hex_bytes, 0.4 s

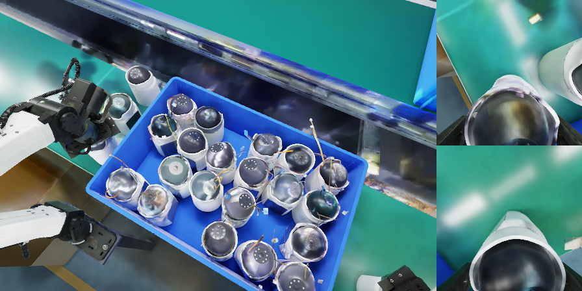R 404 623 -78, 20 97 12, 52 0 -86, 91. L -355 624 320, -25 91 32, 82 2 58, 92. Camera 735, 0 90 43, 100 0 0

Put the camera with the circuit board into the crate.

7FD80E8097EB7F98000F68017FE7FF80B80580A0B9
